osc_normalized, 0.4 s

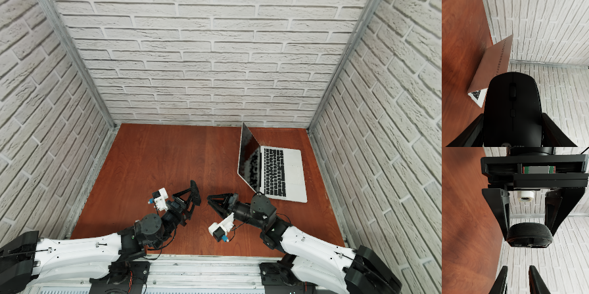R 190 -21 205, 39 92 -9, 10 6 99, 21. L 202 44 214, 82 -57 -6, 8 2 100, 58. Camera -122 -45 882, 63 -1 -78, 1 -100 2

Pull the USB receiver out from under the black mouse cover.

[-0.002, 0.012, -0.001, 0.012, -0.006, -0.017, 0.52, 0.002, 0.007, 0.014, -0.016, -0.005, 0.011, -0.15]
